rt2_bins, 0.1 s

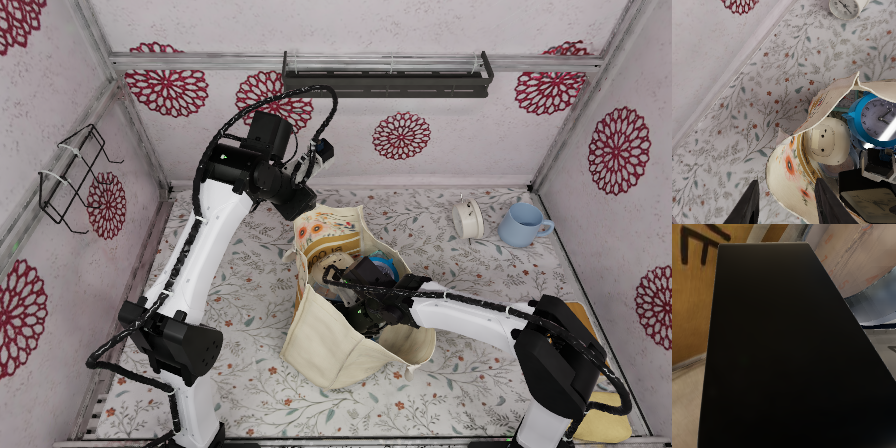R 229 63 91, 1 59 -81, 28 -78 -56, 47. L 410 118 321, 49 -35 -80, -75 -63 -18, 41. Camera -128 62 891, 64 -1 -77, -1 -100 0

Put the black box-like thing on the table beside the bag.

0 128 128 128 128 128 128 184 128 128 128 128 128 128 143
